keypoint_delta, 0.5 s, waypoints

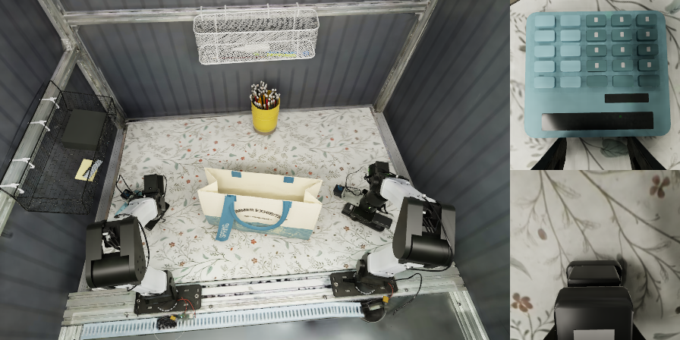R 356 933 401, -10 99 7, 53 0 85, 38. L -382 932 396, -42 88 22, 47 0 88, 56. Camera 946, -1 85 53, 100 1 0

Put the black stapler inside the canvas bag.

R499442496518498515478501450 L464498559454501459514495432
